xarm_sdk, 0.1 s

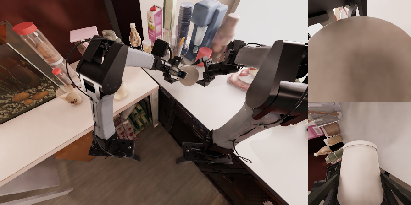R 378 -182 131, 40 66 -63, -59 -34 -73, 92. L 406 -113 109, 23 -80 -55, -57 35 -74, 92. Camera -75 -1 563, 51 5 -86, 6 -100 -3
right.set_servo_cartesian([377.8, -181.8, 131.5, -130.8, 14.8, -43.5])
right.set_gripper_position(850)
left.set_servo_cartesian([406.4, -113.2, 109.1, -126.7, -21.9, -148.3])
left.set_gripper_position(850)

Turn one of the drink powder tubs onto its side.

right.set_servo_cartesian([367.2, -167.0, 145.0, -115.7, 7.4, -33.5])
right.set_gripper_position(758)
left.set_servo_cartesian([404.6, -126.0, 133.4, -118.4, -10.7, -150.8])
left.set_gripper_position(754)
